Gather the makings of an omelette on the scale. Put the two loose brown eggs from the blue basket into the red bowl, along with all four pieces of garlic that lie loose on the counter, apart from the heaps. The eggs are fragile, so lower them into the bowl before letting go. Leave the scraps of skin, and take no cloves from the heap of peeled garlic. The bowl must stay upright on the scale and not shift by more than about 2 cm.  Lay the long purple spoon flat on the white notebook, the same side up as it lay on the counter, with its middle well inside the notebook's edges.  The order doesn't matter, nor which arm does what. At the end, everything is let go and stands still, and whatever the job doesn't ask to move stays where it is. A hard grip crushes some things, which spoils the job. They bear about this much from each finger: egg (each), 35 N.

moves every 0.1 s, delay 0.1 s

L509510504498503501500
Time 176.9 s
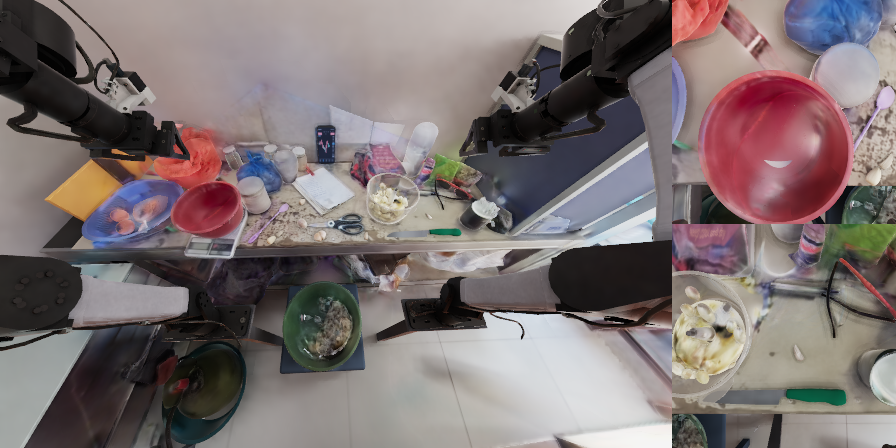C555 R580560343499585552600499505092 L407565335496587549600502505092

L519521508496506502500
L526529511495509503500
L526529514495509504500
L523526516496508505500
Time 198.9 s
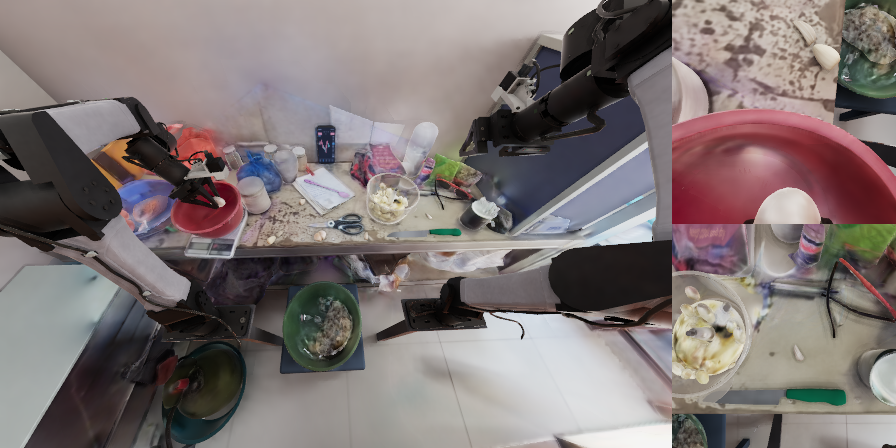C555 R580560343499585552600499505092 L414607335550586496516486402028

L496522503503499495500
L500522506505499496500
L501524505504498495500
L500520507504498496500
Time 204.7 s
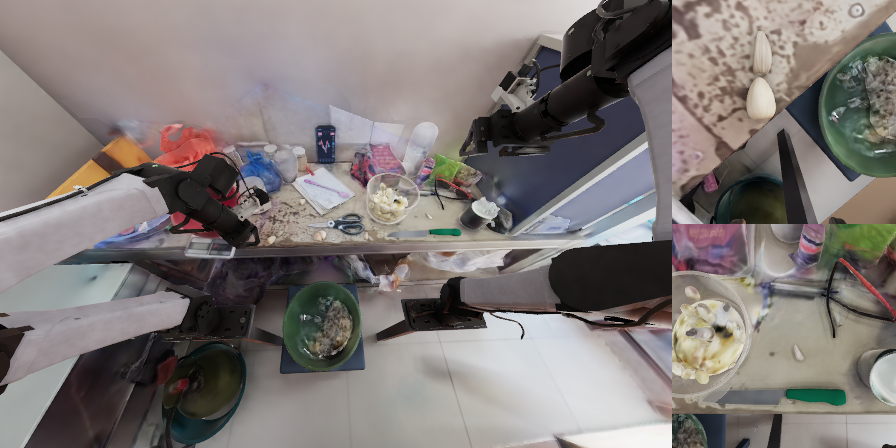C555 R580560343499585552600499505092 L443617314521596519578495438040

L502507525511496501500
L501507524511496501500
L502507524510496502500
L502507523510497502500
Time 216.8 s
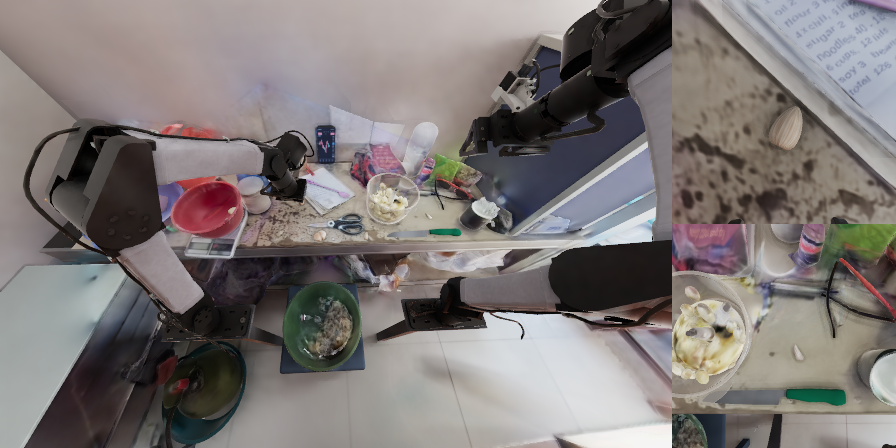C555 R580560343499585552600499505092 L467623360505591541599500487041

L501498510505496502500
L501495509506496502500
L501494509506496502500
L500494508505496502500
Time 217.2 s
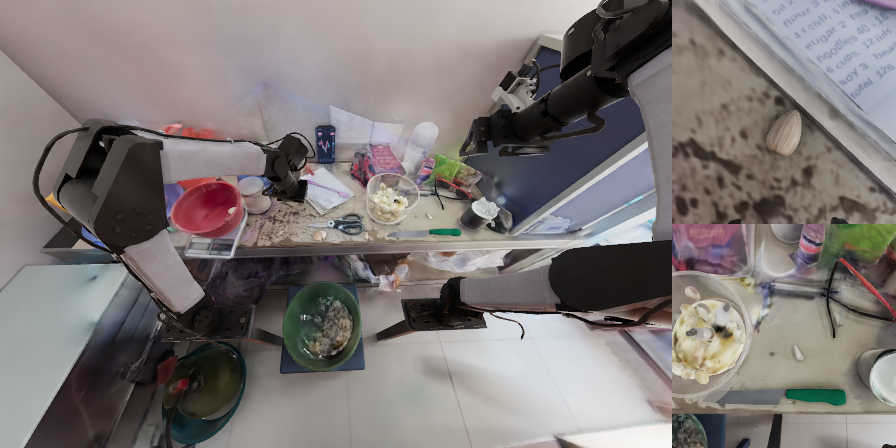C555 R580560343499585552600499505092 L467624361505591541599500487041

L500495507505496503500
L500495507505497502500
L499496506504497502500
L498498504
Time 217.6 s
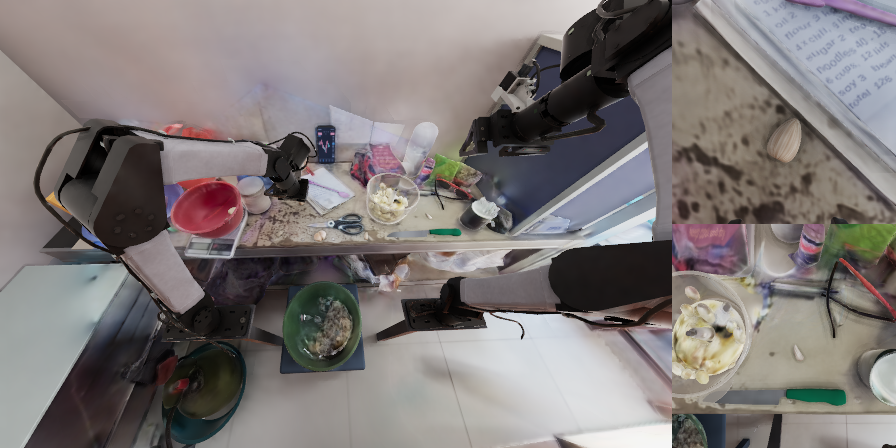C555 R580560343499585552600499505092 L468623362503589545599502489041

L499499502
hold
hold
hold
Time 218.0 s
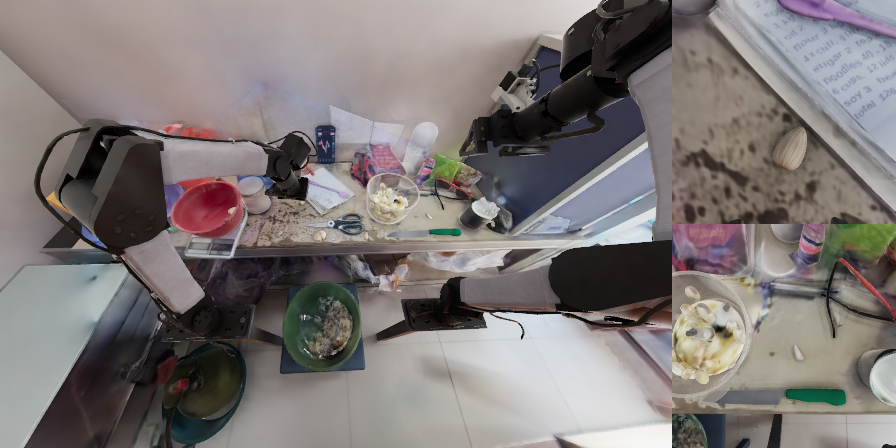C555 R580560343499585552600499505092 L467622363501589546600504491041

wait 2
L500506503497508500500
L499511507495514500500
L500515508492521501500
L499516508491524500500
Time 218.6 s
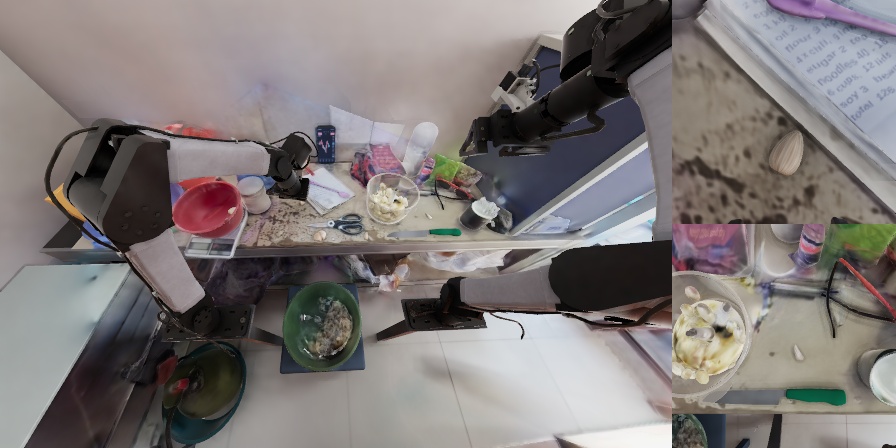C555 R580560343499585552600499505092 L468624364502590544599505485041

L501516506491526501500
L502517502490528501500
L503523499491522501500
L502529497492516500500
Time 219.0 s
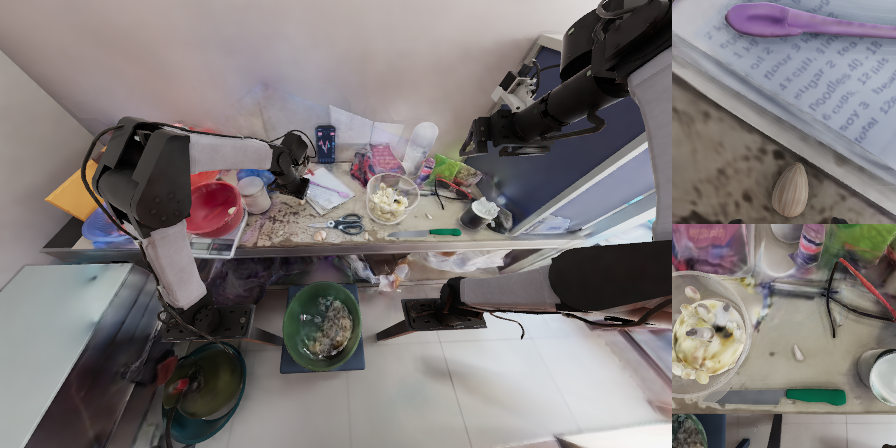C555 R580560343499585552600499505092 L468629369509592539594505466041

L501528495493510500500
L502524498495507499500
L502516500497505498500
L502510501499504497500
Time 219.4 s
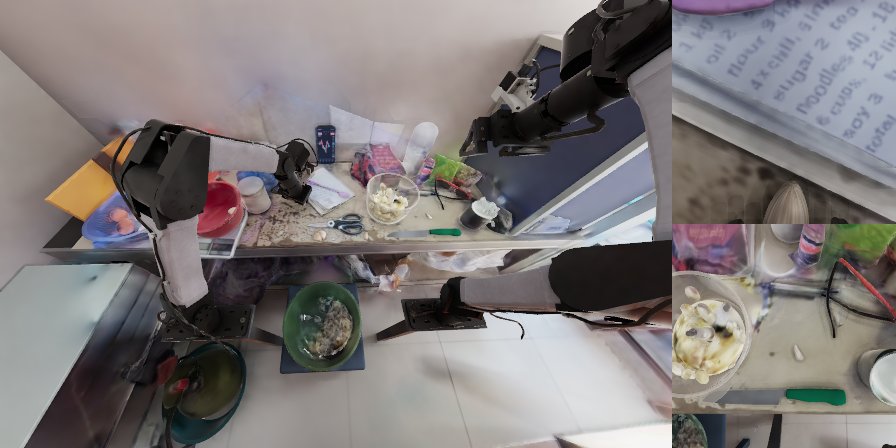C555 R580560343499585552600499505092 L468638369509594533590506458041

L501505501499503497500
L501505499498503497500
L500506497497503497494
L499505497497503497494
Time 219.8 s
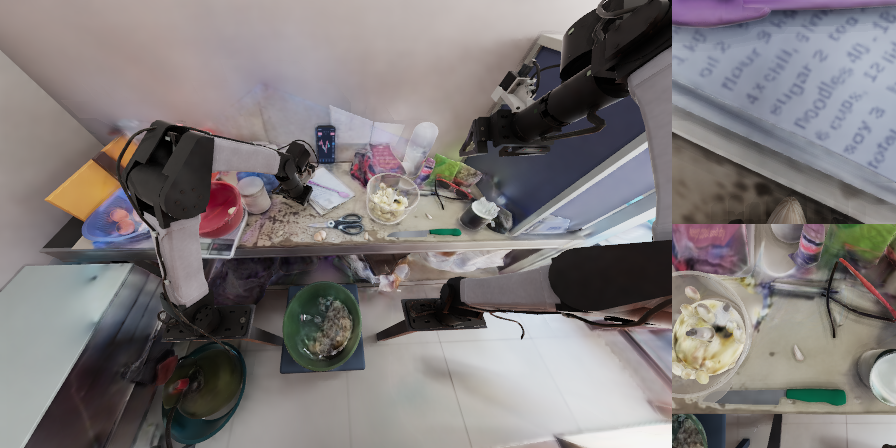C555 R580560343499585552600499505092 L469638370510593534590506458039

L499505497497503498487
L499505497497503498487
L498504497498502498487
L498504497498501499487
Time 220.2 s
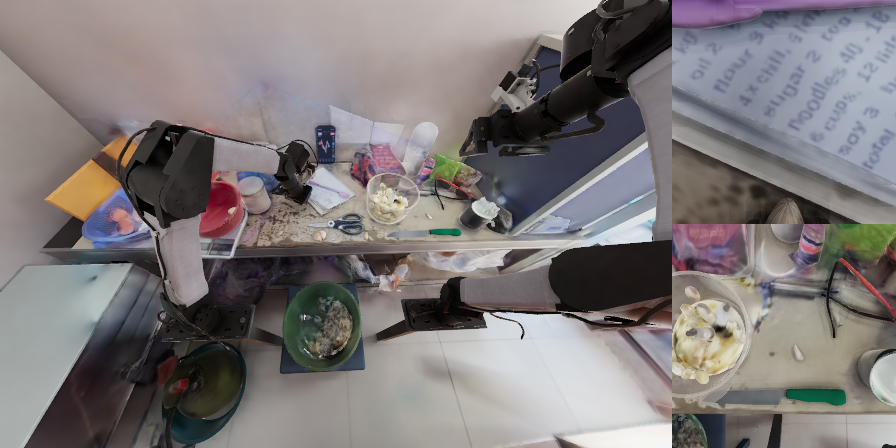C555 R580560343499585552600499505092 L469638370513594533590504456024

L498504497498501500488
L499504496499500501490
L499504496499500501494
L499504496499500501494
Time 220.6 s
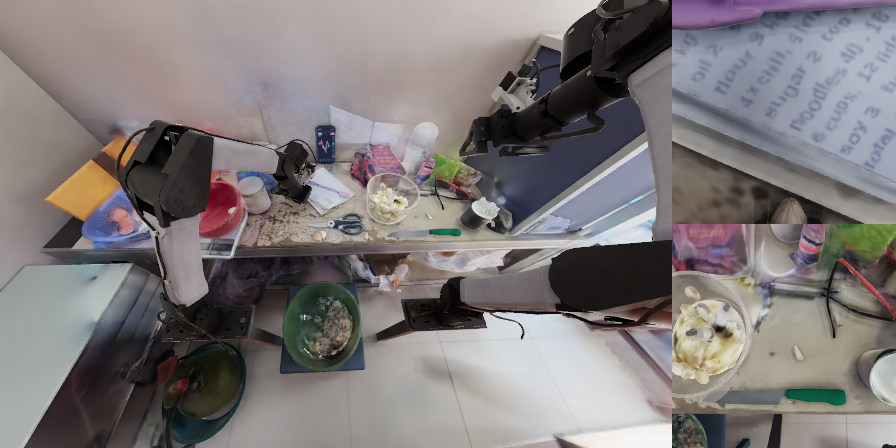C555 R580560343499585552600499505092 L469638370514593533589503455019

L498492495499500501494
L497481493499501501504
L489463488499503501500
L481445485499504500500
L470429481500506500500
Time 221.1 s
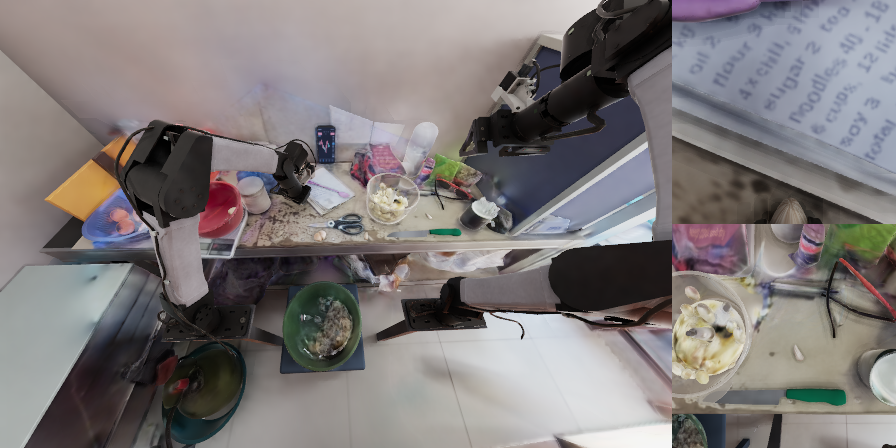C555 R580560343499585552600499505092 L467637368513594530589503454019

L464418482503508498500
L475434486503507498500
L472441482502509499500
L467447476500511500500
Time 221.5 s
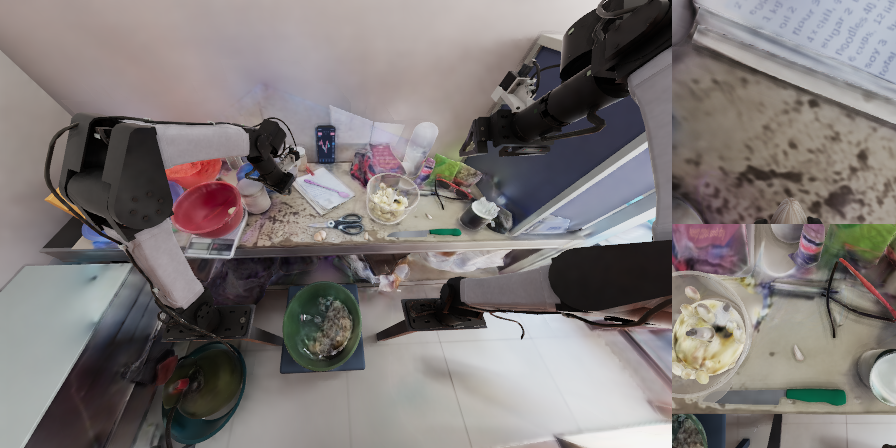C555 R580560343499585552600499505092 L457620366515594531587503450019

L456444471500513499500
L449437470502513499500
L455443471503513499500
L463453471502514499500
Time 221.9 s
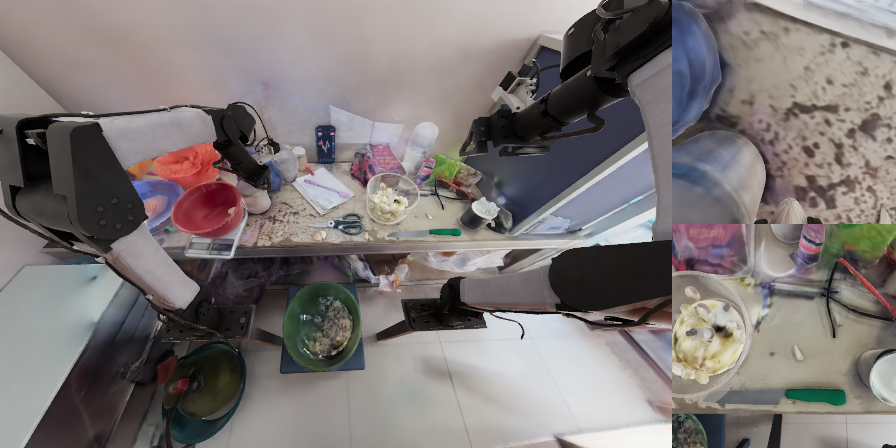C555 R580560343499585552600499505092 L441609360517594528583502444019

L468462470501514499500
L481471475500511498500
L480473475501510498500
L477475474503510498500
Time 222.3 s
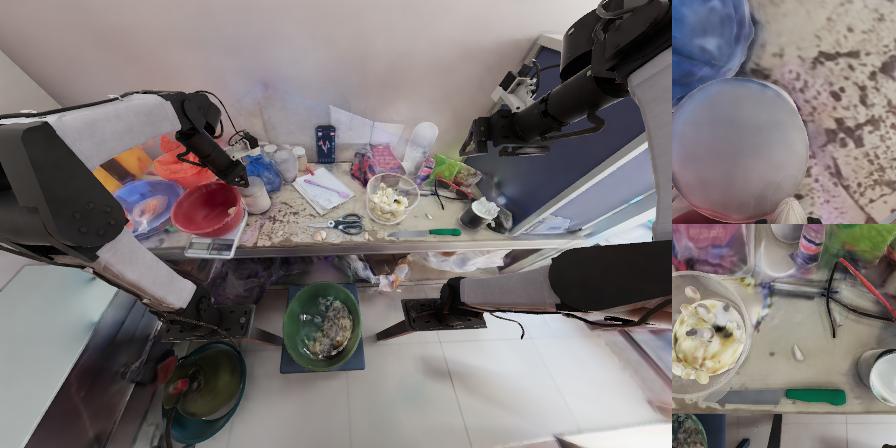C555 R580560343499585552600499505092 L429604355519595526578501437019

L474475475503509498500
L473484472503509499500
L477496470502511499500
L484511470501511498500
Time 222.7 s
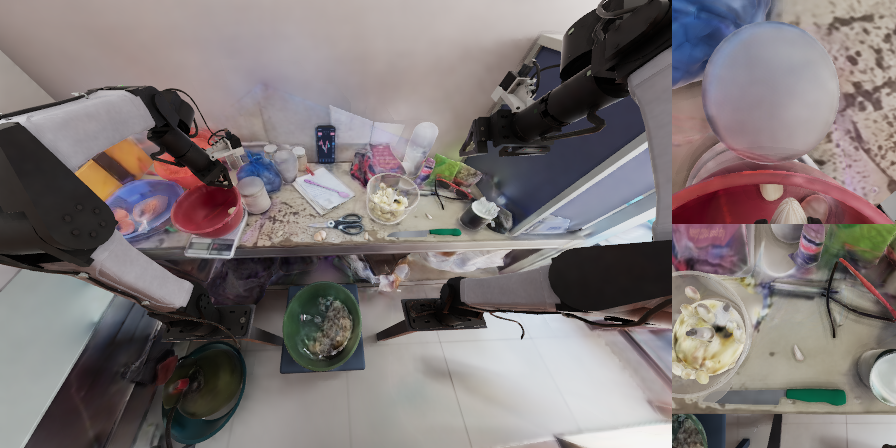C555 R580560343499585552600499505092 L418602351521594526574502433019

L489520474501510498500
L500524483503510498500
L505521493506508499500
L507516500508507500500
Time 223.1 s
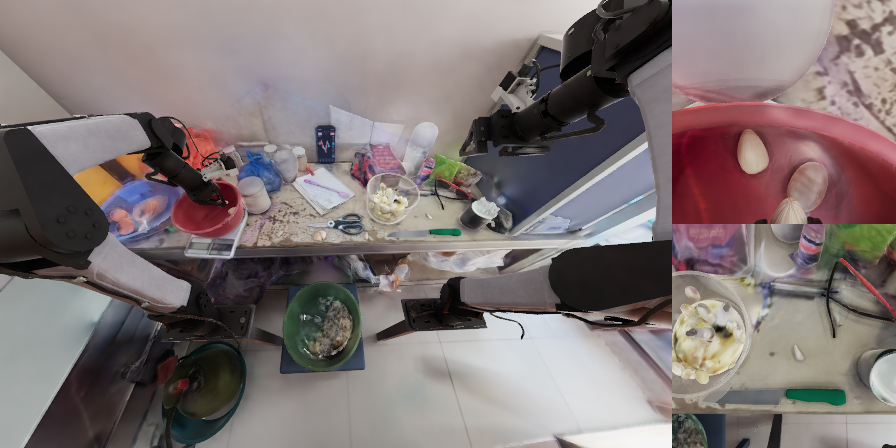C555 R580560343499585552600499505092 L414615341525595518568496427019

L506510503508505500500
L506505505508504500500
L506503505507502499500
L506502504506502499500
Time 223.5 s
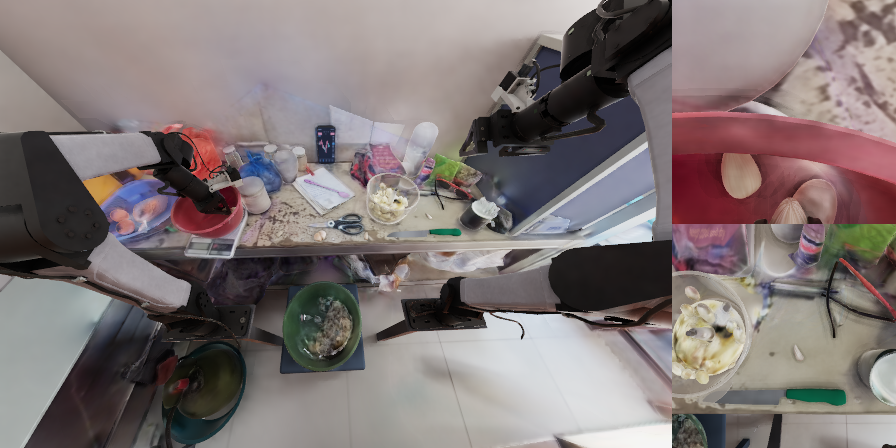C555 R580560343499585552600499505092 L414621341524595520566498425019

L507501503505501499500
L507501502504501499500
L507501501503501499500
L507502500
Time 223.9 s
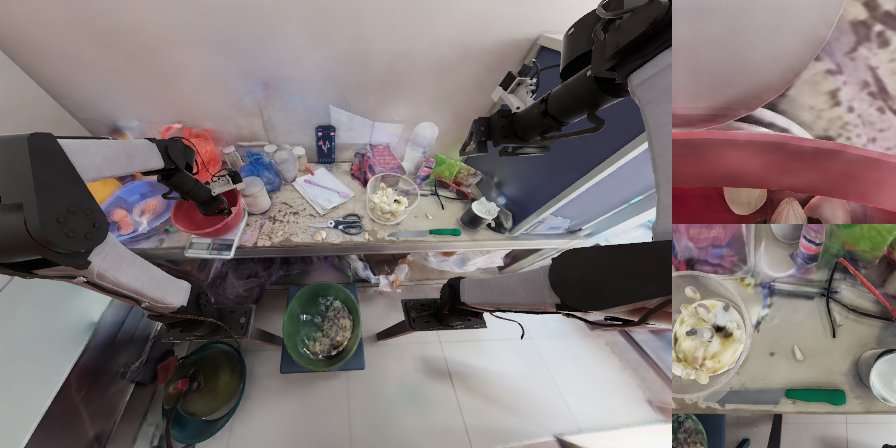C555 R580560343499585552600499505092 L413624342524595522566501425019

L508502500
L508501499
L508499499
L507497499
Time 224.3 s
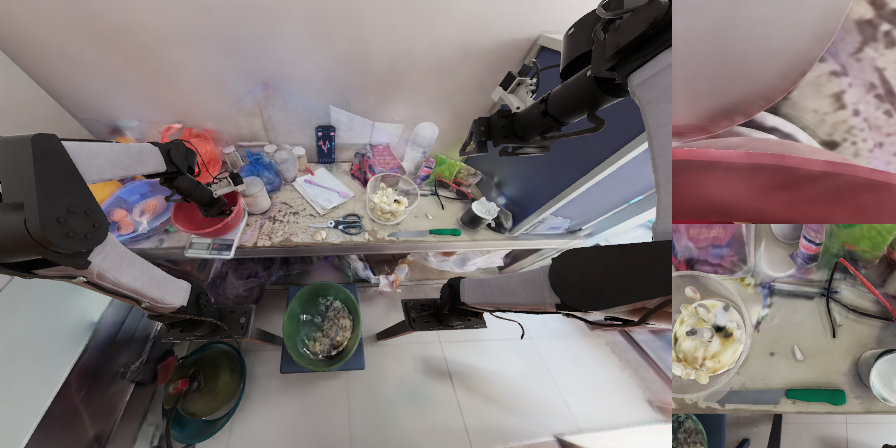C555 R580560343499585552600499505092 L413625343524594524566502425019

L507497498
L508497498
L507497498
L505497498
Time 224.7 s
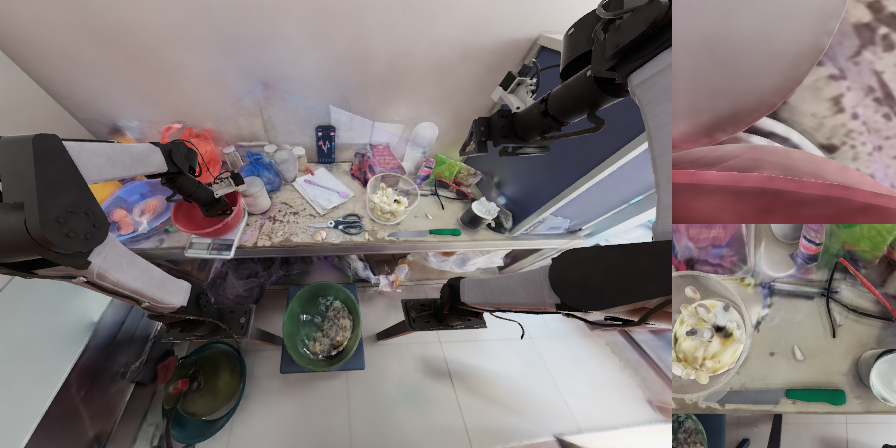C555 R580560343499585552600499505092 L414625343524594524565502424019

L502497498
L501497498
L501496499
L500496500
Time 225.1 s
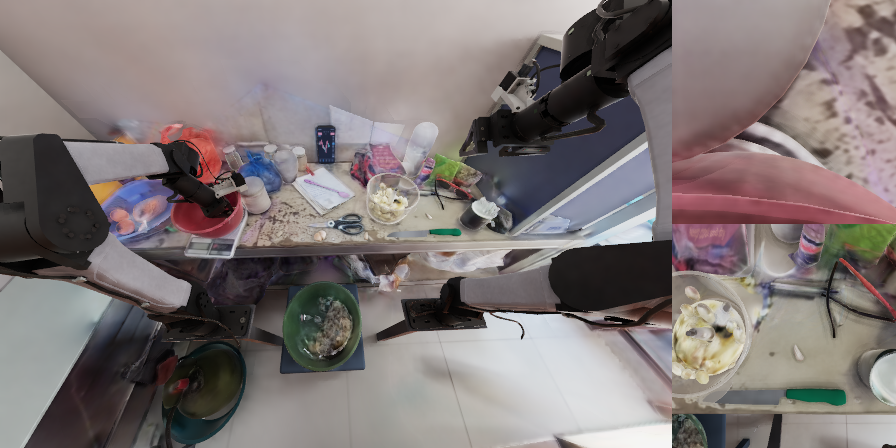C555 R580560343499585552600499505092 L415625342525594523565501424019

L500496500
L500497500
L500498500
hold
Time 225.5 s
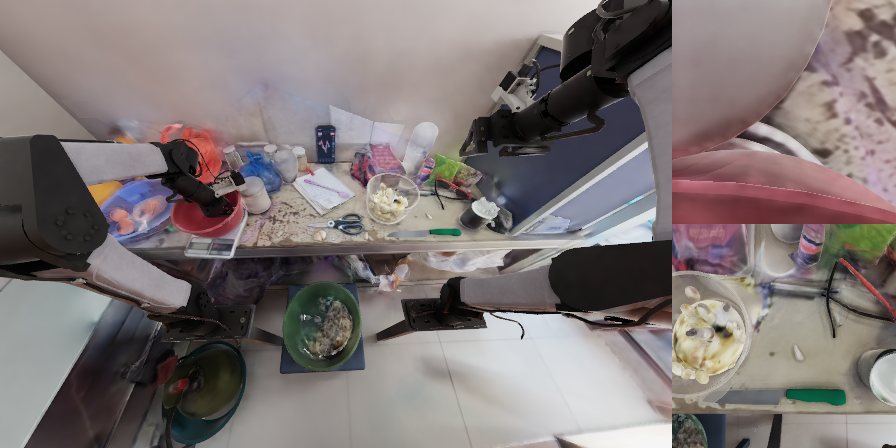C555 R580560343499585552600499505092 L415625343525594524565502424019

hold
hold
L500499500500500500514
L500498499500500500511
L498484499500500500507
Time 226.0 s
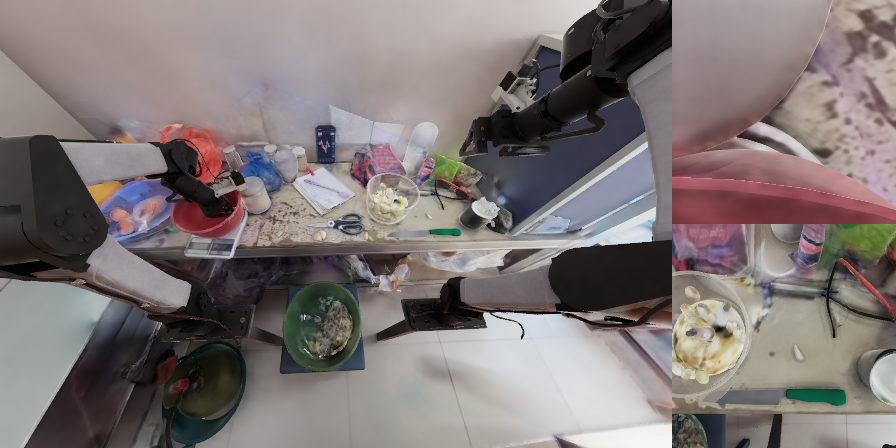C555 R580560343499585552600499505092 L415625343525594524566502425026

L497469498
L494449497
L492434497
L497436491
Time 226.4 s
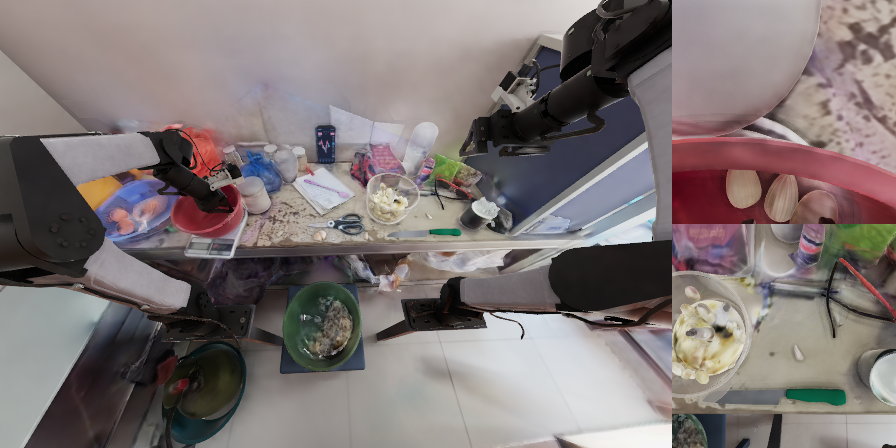C555 R580560343499585552600499505092 L415612344524593527566505425030

L502446484496502499500
L514463479494502499500
L522474479494502499500
L533484480496502499500
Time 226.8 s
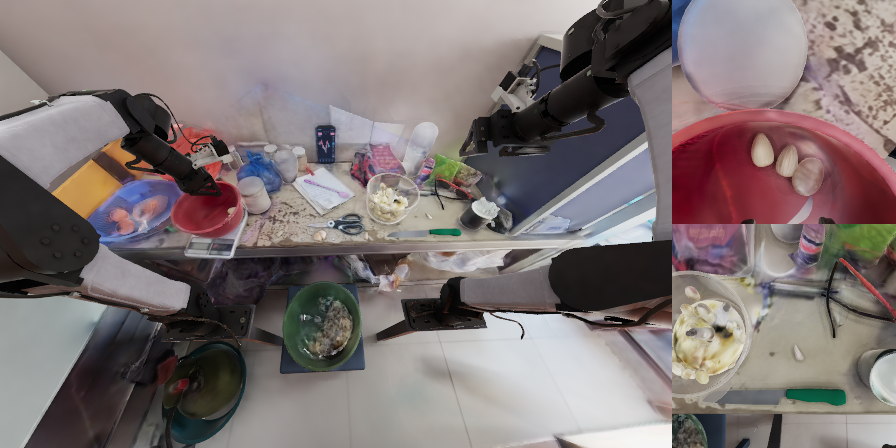C555 R580560343499585552600499505092 L416599342525593527566504425030

L538489483
L534494487
L533503487497497501521
L532510490497496502521
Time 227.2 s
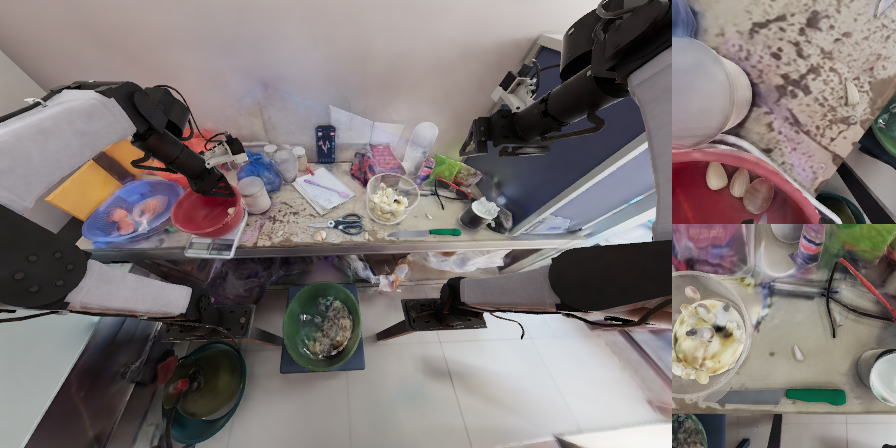C555 R580560343499585552600499505092 L430594337529592525561502421035

L533512493498495503512
L533512497500495503500
L532512502503494503500
L532513504504494503500
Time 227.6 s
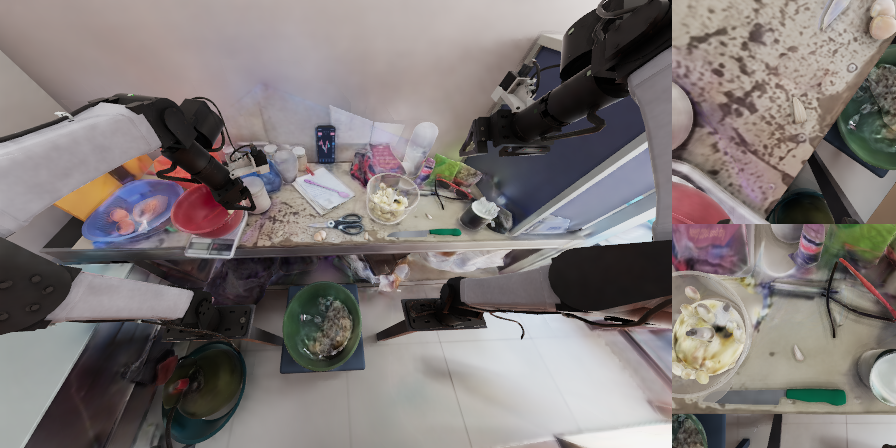C555 R580560343499585552600499505092 L444598330530594519560497420051

L532514505504494503500
L533513507505494503500
L534514508506494503500
L534517509506494503500
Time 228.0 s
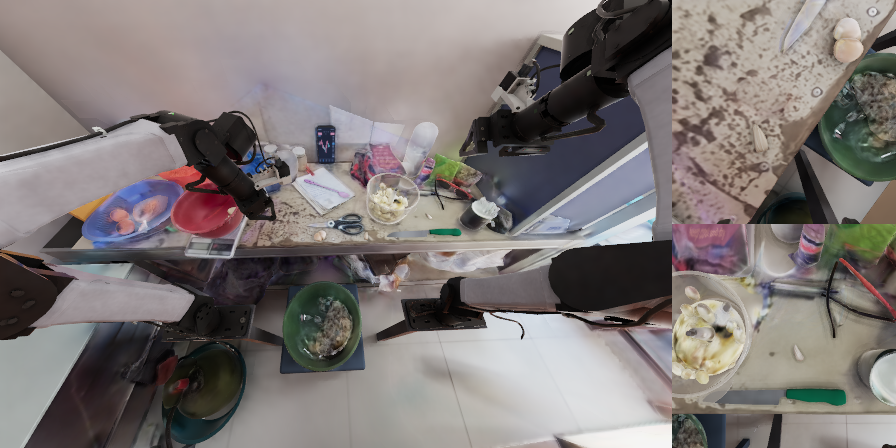C555 R580560343499585552600499505092 L457603327529594518559497420051

L535520510505494502500
L535522511504493502500
L534526512504494502500
L531526513505494503500
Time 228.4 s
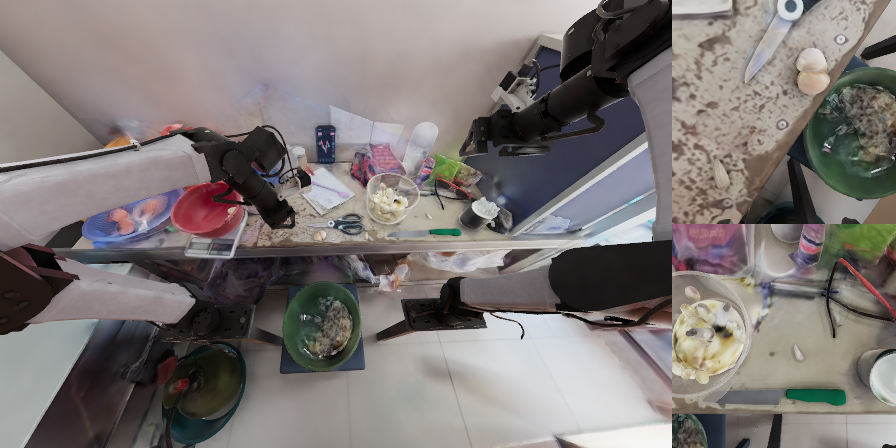C555 R580560343499585552600499505092 L469607324529594518559497420051

L527523514505494502500
L522519516505494502500
L514514516505495502500
L510515516505496502500
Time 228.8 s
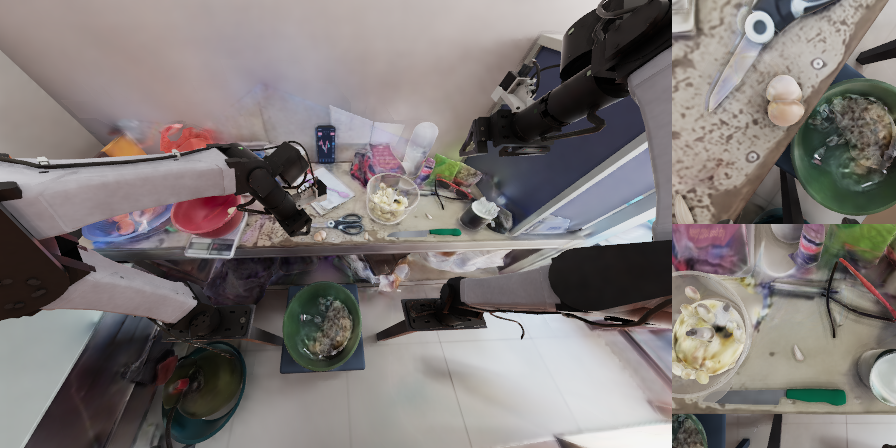C555 R580560343499585552600499505092 L478613323528594518561497420051

L508515516505496502500
L508517515505497502500
L507517514505497503500
L507516514505498503500
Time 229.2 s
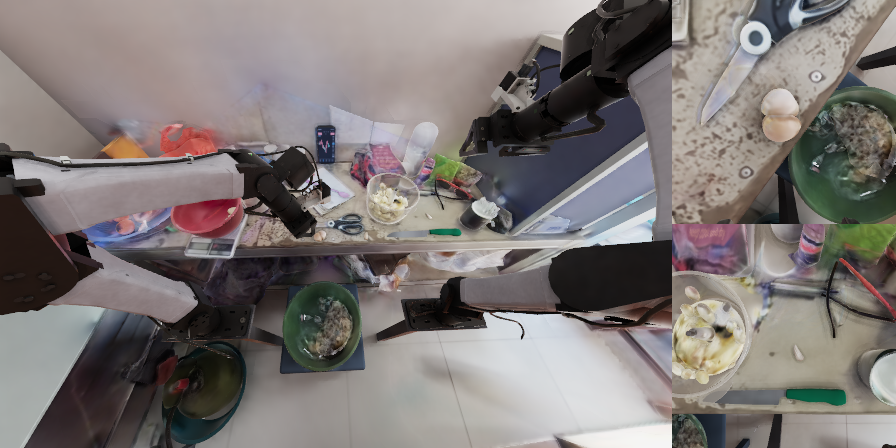C555 R580560343499585552600499505092 L481616323528594519562497421051

L507515514505498503500
L506515515504498502500
L505514514504498502500
L503512513504498503500
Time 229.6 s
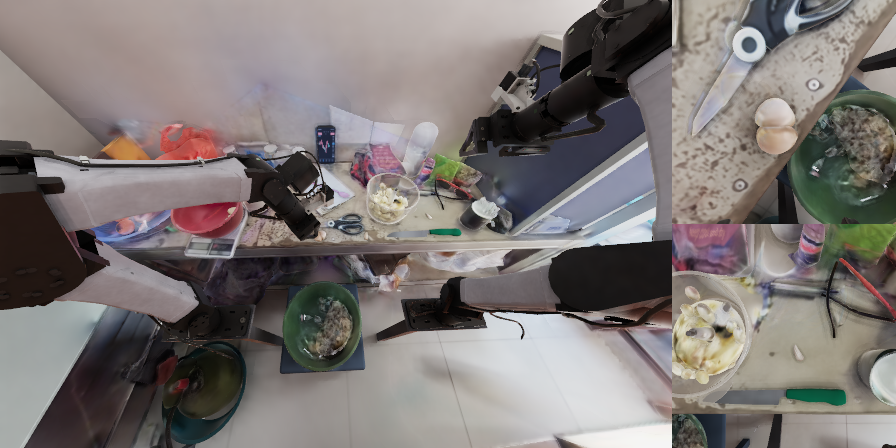C555 R580560343499585552600499505092 L483618324528594519562498422051

L502510512504498503500
L501509512504498503500
L501508512504498503500
L500508512504498503500
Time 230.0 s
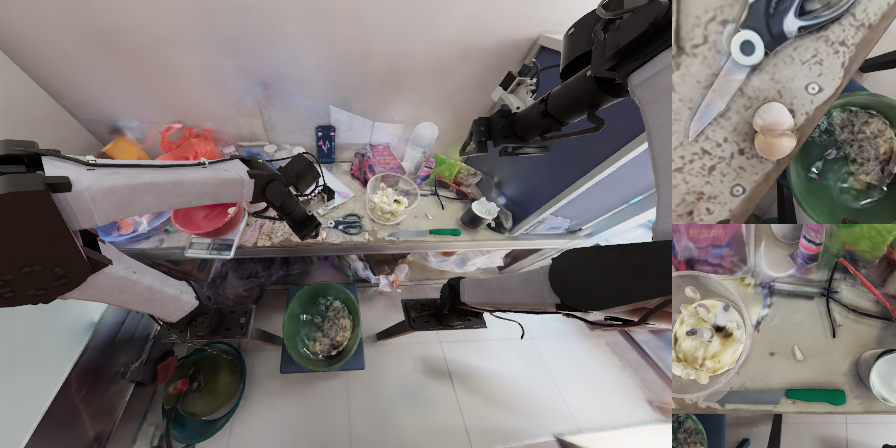C555 R580560343499585552600499505092 L483619324528594519562497422051

L500508512504498503500
L500507511504499502500
L500503508503499501500
L500501505
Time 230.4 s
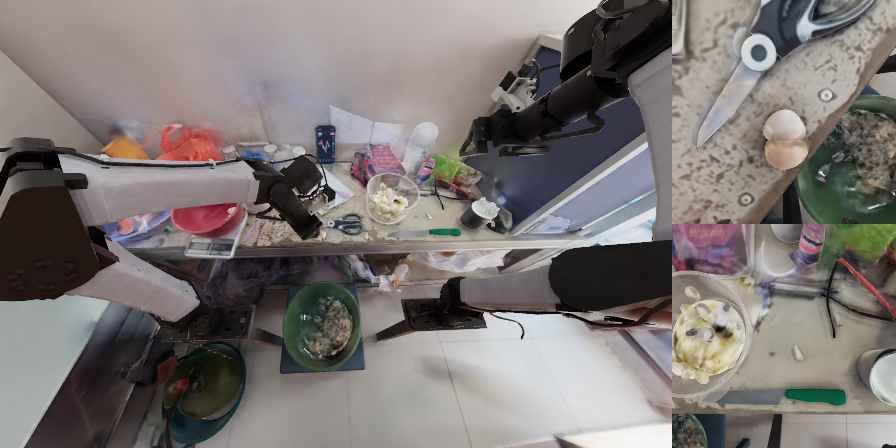C555 R580560343499585552600499505092 L483621327526594523563501423051

hold
hold
hold
hold
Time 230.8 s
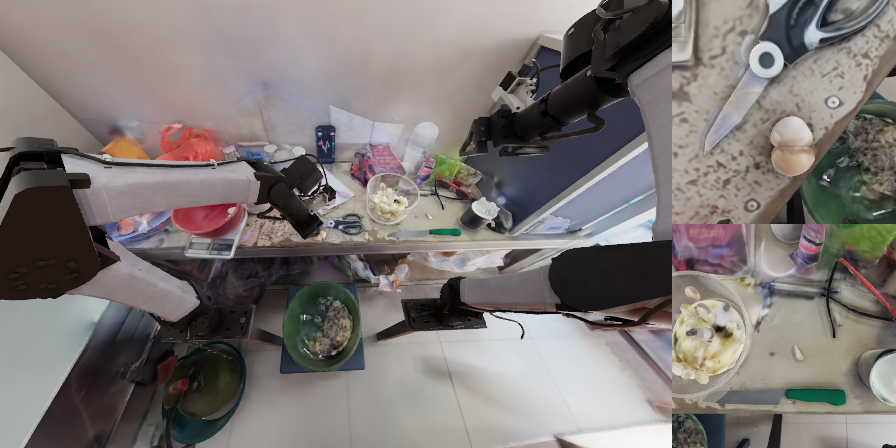C555 R580560343499585552600499505092 L483621327526594524563502423051

L504514500499497500500
L508527502499493500500
L511537504499492500500
L513536506501493500500
L513526510502495498500
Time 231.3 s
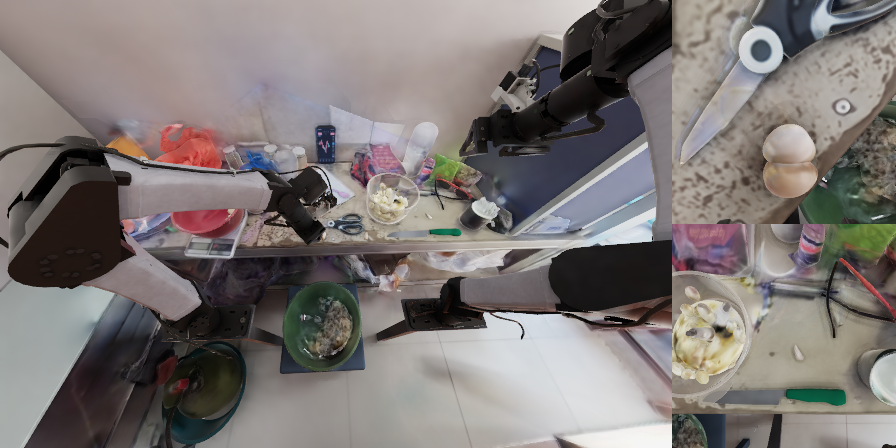C555 R580560343499585552600499505092 L484630327522595522567502426051

L513519511503497497500
L510511510503498497500
L507508507502499498500
L505503504
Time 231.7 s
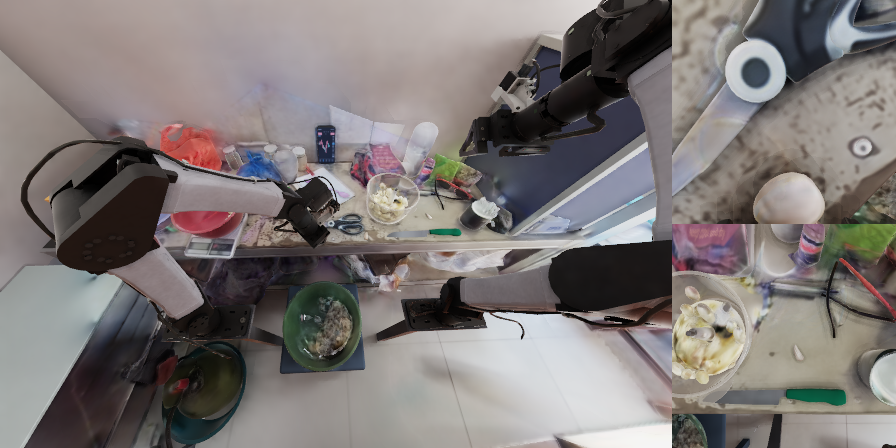C555 R580560343499585552600499505092 L487637329522594524569502428051

L503501502
L502500501501499499494
L501500500501499499494
L501500500500499500487
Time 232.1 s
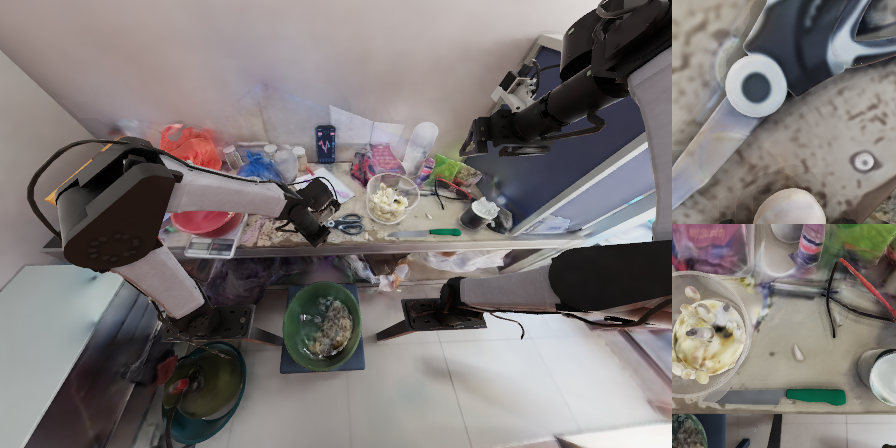C555 R580560343499585552600499505092 L488638330523594525569502428046

L500500499500500500487
L500500499500500500487
L500500499500500500487
L501500499500500500488
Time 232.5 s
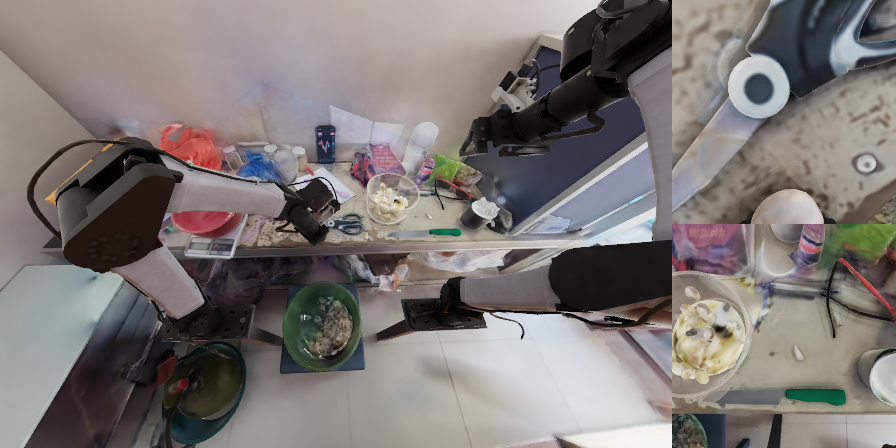C555 R580560343499585552600499505092 L488638330523594526570502428030

L501500499500500500491
L500500499500500500494
L500500500500500500494
L498489499500499500504
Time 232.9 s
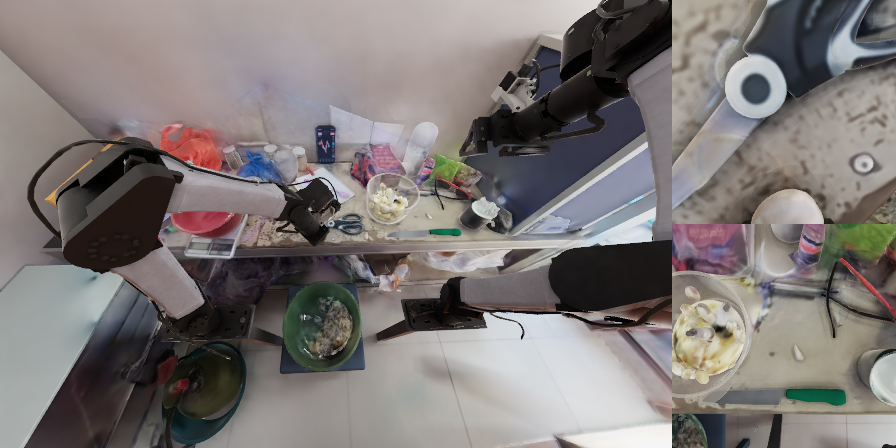C555 R580560343499585552600499505092 L488638330523594526570502428029

L496478497
L487463497499495499500
L479448498499492499500
L466438503500487497500
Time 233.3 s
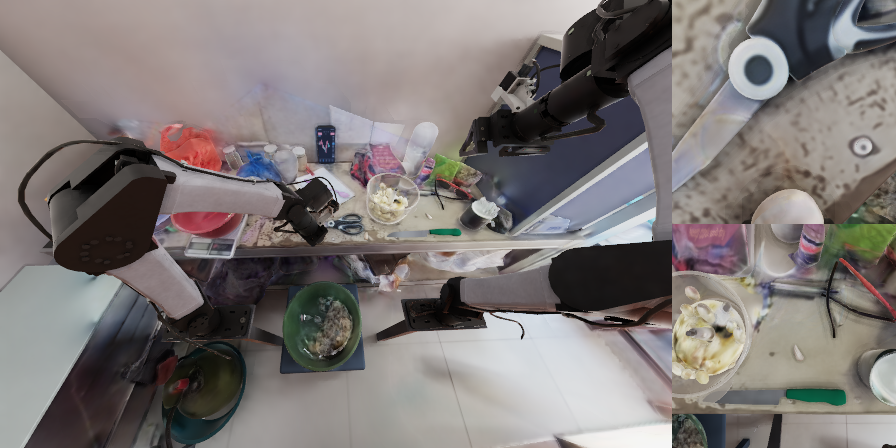C555 R580560343499585552600499505092 L486634328522594524571502430029

L455436507500483497500
L442444507498480498500
L438450504496480498500
L443459502496482498500
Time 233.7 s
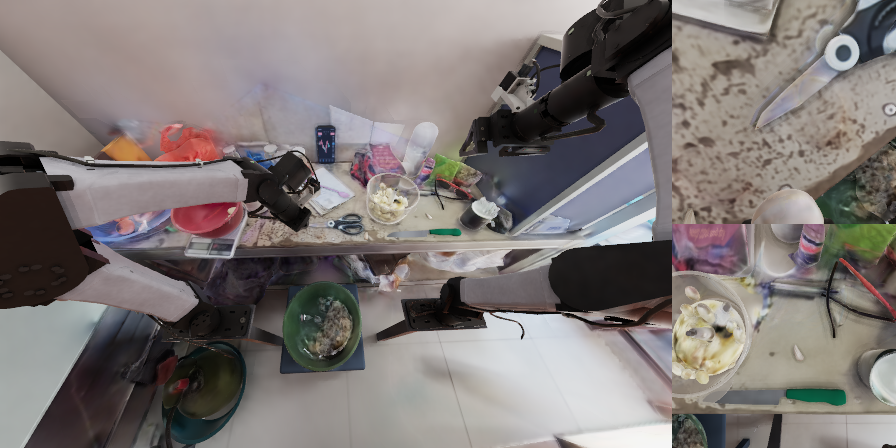C555 R580560343499585552600499505092 L471618333519593530584500445029

L450464500496484498500
L458467498497486497500
L474474496497491496500
L474474497498491495500
